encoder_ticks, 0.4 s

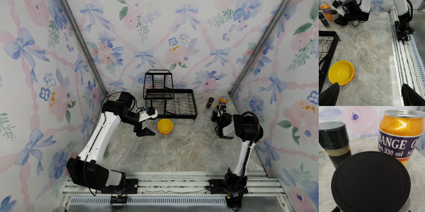R joints -8 127 47 63 0 0, 507 -375 33, 95 -13 -29, -14 -99 0, 53. L joints -12 80 85 -78 53 69, 228 117 294, -1 -81 -58, -100 0 1, 85. Camera -119 83 882, 63 0 -78, 0 -100 0
1957,3488,2587,2763,2051,2046,53,1908,2956,3013,1160,2649,2828,85

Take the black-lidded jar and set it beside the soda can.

1957,3488,2584,2770,2051,2046,13,1908,2956,3013,1160,2649,2828,85
